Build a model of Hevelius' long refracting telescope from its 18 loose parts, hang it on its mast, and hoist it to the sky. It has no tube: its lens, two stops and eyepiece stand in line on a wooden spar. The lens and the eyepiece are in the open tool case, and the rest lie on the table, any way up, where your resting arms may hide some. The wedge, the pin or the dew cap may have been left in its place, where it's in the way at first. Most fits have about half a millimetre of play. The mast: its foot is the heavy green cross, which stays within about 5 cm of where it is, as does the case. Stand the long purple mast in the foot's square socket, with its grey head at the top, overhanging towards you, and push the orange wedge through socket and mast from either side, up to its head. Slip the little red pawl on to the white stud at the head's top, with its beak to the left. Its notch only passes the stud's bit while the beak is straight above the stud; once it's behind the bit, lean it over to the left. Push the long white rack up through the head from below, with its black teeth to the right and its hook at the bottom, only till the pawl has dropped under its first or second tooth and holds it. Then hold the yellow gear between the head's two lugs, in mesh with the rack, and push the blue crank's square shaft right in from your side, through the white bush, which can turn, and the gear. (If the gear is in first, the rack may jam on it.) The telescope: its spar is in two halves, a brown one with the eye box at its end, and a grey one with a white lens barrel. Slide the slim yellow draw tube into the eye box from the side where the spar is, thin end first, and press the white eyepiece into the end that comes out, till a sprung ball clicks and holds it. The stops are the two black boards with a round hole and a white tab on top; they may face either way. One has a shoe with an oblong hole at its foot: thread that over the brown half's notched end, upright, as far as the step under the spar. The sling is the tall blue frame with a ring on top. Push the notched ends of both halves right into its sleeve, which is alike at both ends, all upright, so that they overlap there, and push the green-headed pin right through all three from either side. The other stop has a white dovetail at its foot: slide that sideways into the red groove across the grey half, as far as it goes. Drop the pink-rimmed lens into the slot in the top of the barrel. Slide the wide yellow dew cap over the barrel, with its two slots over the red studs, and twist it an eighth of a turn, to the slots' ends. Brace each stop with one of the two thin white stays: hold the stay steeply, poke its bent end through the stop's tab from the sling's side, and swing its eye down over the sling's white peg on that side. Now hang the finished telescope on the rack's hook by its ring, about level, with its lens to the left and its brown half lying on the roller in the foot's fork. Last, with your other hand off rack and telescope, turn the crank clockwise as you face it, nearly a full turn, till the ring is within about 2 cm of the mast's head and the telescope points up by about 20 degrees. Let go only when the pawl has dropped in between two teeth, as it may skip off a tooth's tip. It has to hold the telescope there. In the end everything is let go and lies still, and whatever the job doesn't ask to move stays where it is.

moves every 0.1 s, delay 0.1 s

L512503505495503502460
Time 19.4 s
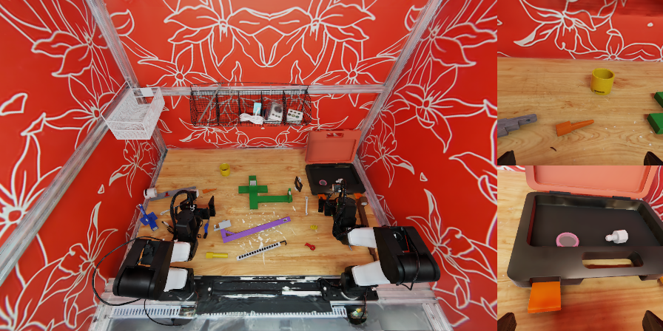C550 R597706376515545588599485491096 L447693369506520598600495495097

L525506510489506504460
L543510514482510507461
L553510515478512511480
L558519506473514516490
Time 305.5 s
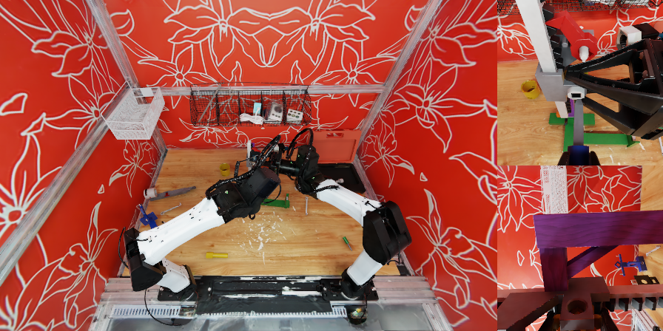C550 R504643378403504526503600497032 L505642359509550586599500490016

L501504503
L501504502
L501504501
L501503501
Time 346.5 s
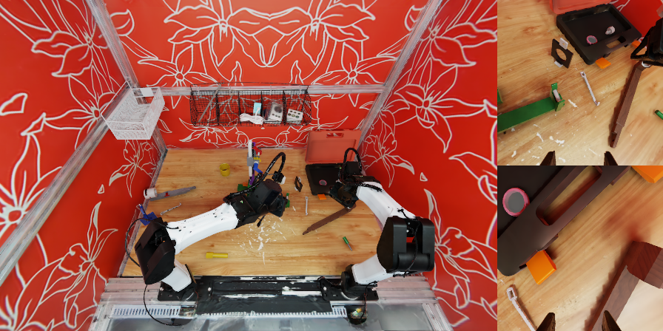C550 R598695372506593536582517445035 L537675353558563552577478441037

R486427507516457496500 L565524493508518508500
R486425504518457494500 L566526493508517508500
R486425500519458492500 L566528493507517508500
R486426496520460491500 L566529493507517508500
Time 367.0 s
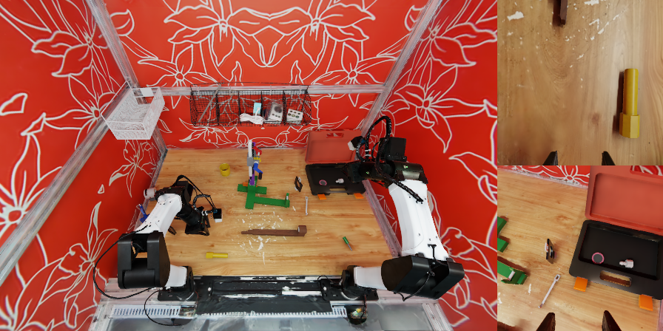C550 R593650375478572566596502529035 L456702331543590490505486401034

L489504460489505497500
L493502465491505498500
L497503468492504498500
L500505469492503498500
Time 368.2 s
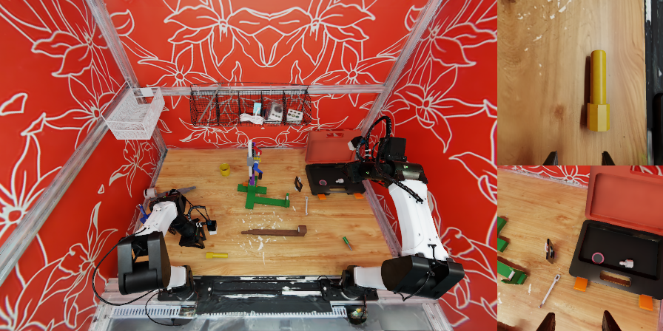C550 R593650375478572566596502529035 L454707322545587482501480402034

L500500482495501499500
L500500482495501499500
L501499484495501499500
L501498488496501499500
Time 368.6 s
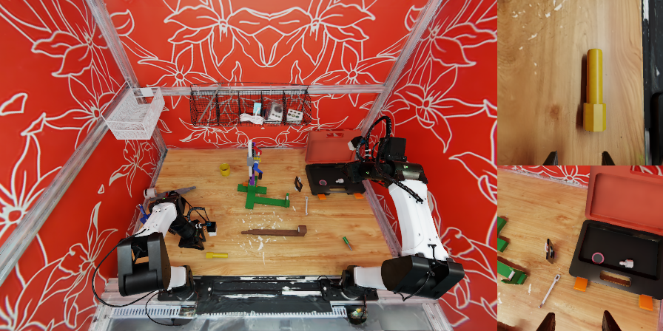C550 R593650375478572566596502529035 L454707319546587481500479402034

L501498491496501500500
L500499494
L500499497
hold
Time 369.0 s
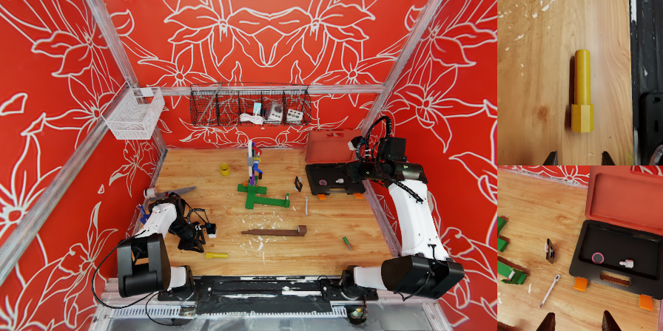C550 R593650375478572566596502529035 L454706317546586478499476403034

hold
hold
hold
L503505499501500500506
L507510498501500500506
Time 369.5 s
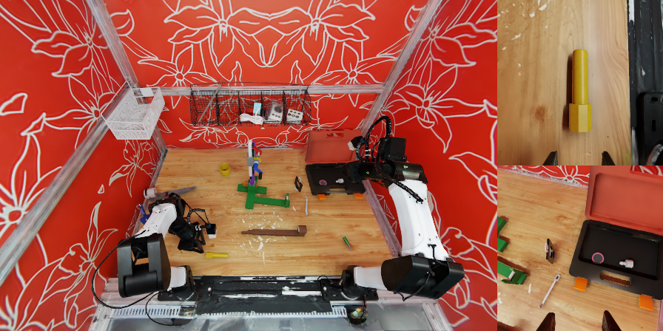C550 R593650375478572566596502529035 L454706317546586477499475403036

L509517497
L510518500501499501500
L508514504502498501500
L508512507503498500500
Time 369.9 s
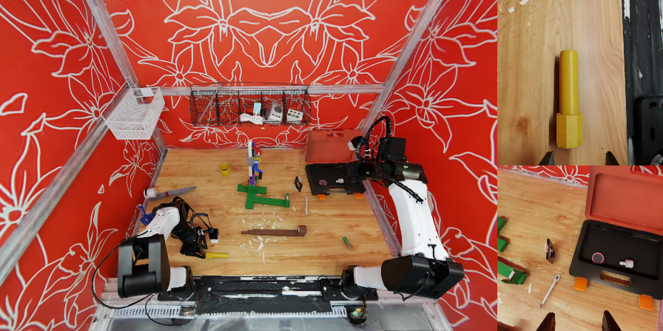C550 R593650375478572566596502529035 L456711313544586474498473404039

L507511507503497500500
L508511506503498499500
L507510506503498499500
L507509506503498499500
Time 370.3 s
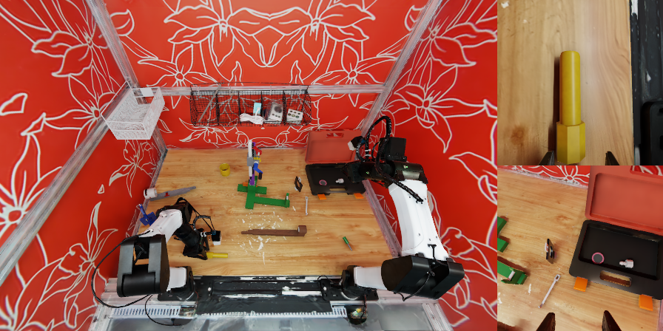C550 R593650375478572566596502529035 L457714313543587475498473404039

L508509506502498498500
L509509505502498498500
L508507505502498498500
L507505505502497498500
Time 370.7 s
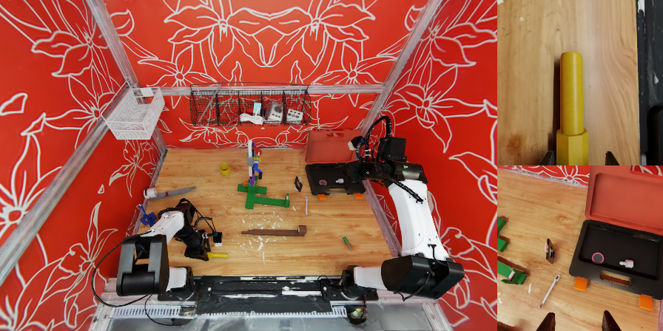C550 R593650375478572566596502529035 L458716313542587476498474403039

L506503506502497497500
L505502506502498497500
L505501506502498497500
L505501506501498497500
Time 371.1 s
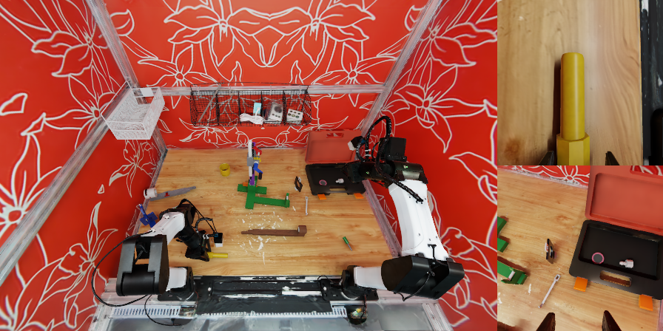C550 R593650375478572566596502529035 L459717313543587477499475403039

L504501504
L503501503
L502500502
hold
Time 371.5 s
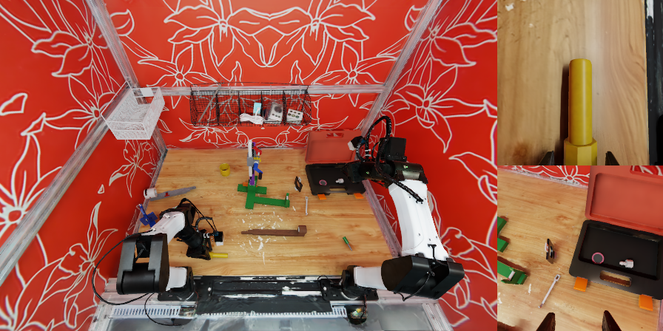C550 R593650375478572566596502529035 L460717314545586478500475403039

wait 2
L498500499
L497500499501499501500
L497500499
L497500499
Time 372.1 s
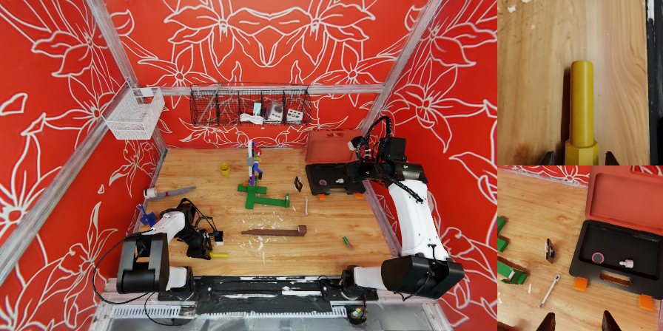C550 R593650375478572566596502529035 L460717314546586478500475403039

L497499500
L498499500
L498499500
L498500500
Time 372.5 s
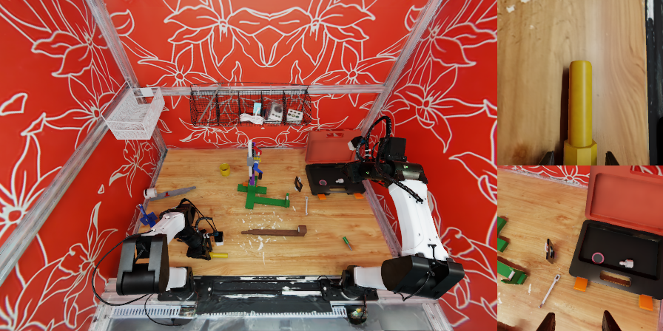C550 R593650375478572566596502529035 L460717314545587479500476403039

L498500499
L498501499
L498501499
hold
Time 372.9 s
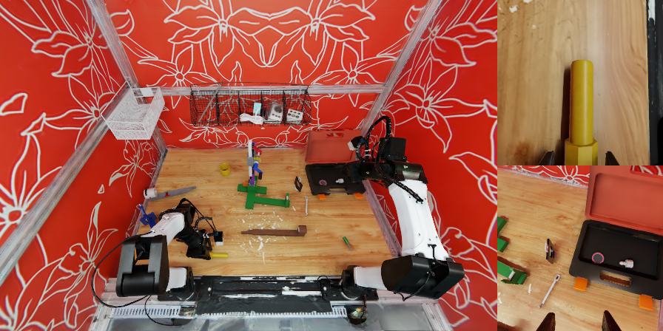C550 R593650375478572566596502529035 L460717314546587479501476403039

hold
hold
L500500499499501500461
L500500499499501500461
